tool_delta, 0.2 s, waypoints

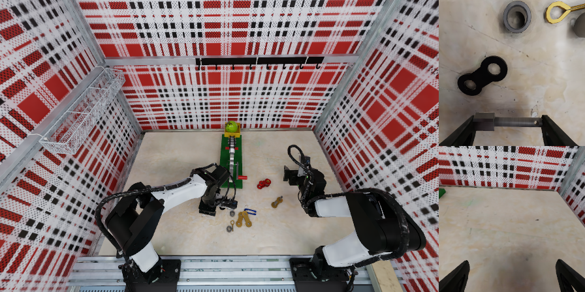R 363 707 447, 7 34 94, 100 -7 -5, 93. L -43 760 284, 6 100 4, -21 5 -98, 69. Camera 806, -1 77 64, 100 1 0

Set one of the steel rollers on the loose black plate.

R500500500 L501498482505499470484
